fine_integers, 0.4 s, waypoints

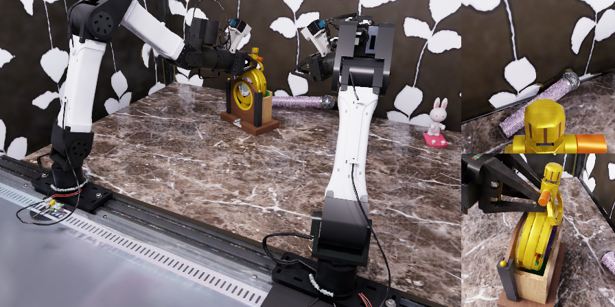R 524 -30 197, 11 94 -31, 99 -12 -1, 32. L 543 124 189, 89 -38 -26, -40 -92 -1, 21. Camera -500 -400 527, 76 44 -48, 49 -87 -1
52357,-2958,19655,-15435,-13644,-11096,3167,54276,12432,18910,22758,-4813,17412,2078

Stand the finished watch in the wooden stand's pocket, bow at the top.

52357,-2957,19654,-15436,-13641,-11089,3120,53946,12538,18813,21822,-4589,18388,704
